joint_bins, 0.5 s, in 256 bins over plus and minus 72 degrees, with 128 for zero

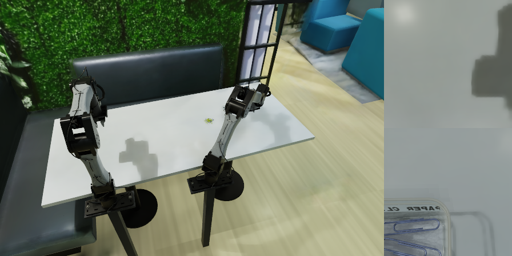R joints -49 132 99 -25 -31 -41, 425 -588 48, 68 -1 -73, 1 -100 2, 2. L joints -1 88 90 -83 0 -1, 293 225 210, 16 -1 -99, 0 -100 1, 27. Camera -618 23 963, 71 -19 -68, -25 -97 0

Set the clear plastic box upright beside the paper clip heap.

128 128 128 127 128 128 0 128 128 128 128 128 128 77
